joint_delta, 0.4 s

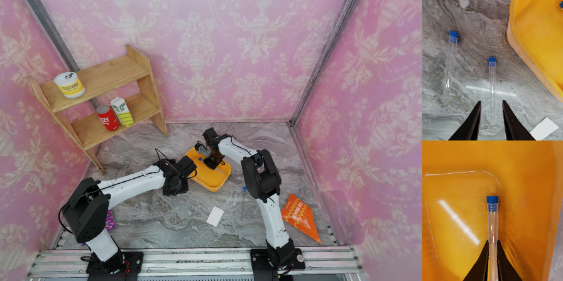R joints 29 127 99 -48 -5 -24, 418 -63 24, 16 19 -97, 80 -60 1, 12. L joints -45 99 70 -51 -12 -55, 267 90 68, 26 5 -96, 19 -98 0, 35. Camera -115 -55 870, 64 -1 -77, -2 -100 0

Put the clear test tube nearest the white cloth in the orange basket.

R503503496510492501488 L500500500500500500499
